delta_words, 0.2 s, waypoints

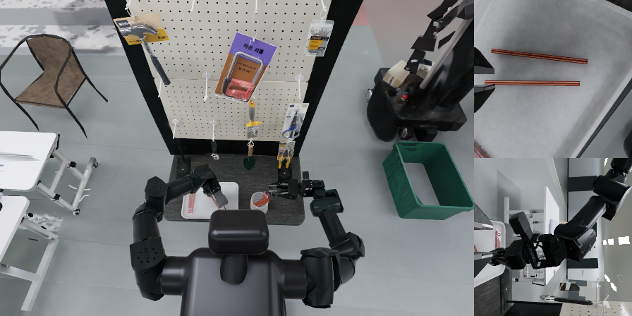R 141 1165 611, -99 9 5, 5 -1 100, 24. L -159 1341 683, -8 99 15, -85 1 -52, 14. Camera 1394, -2 83 56, 100 2 0

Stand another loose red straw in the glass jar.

R right 0 tipaway 0 close 1 L right 7 down 22 near 18 tipnear 1 open 1
